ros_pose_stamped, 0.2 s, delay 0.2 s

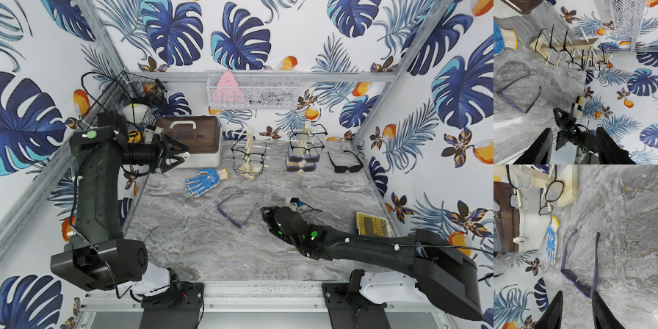R 255 -13 115, 69 47 -55, -32 -48 -81, 32. L 337 256 356, 44 -74 -51, 17 -49 86, 47. Camera -53 61 794, 62 0 -78, 0 -100 0
right_pose: {position: {x: 0.2547, y: -0.0127, z: 0.1151}, orientation: {x: -0.820, y: 0.324, z: -0.264, w: 0.391}}
right_gripper: {position: 0.0315}
left_pose: {position: {x: 0.3374, y: 0.2565, z: 0.3564}, orientation: {x: 0.848, y: 0.188, z: 0.155, w: 0.470}}
left_gripper: {position: 0.0469}

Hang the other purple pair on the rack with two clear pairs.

right_pose: {position: {x: 0.2500, y: 0.0265, z: 0.0996}, orientation: {x: -0.766, y: 0.381, z: -0.329, w: 0.399}}
right_gripper: {position: 0.0306}
left_pose: {position: {x: 0.3374, y: 0.2566, z: 0.3563}, orientation: {x: 0.848, y: 0.188, z: 0.156, w: 0.470}}
left_gripper: {position: 0.0468}
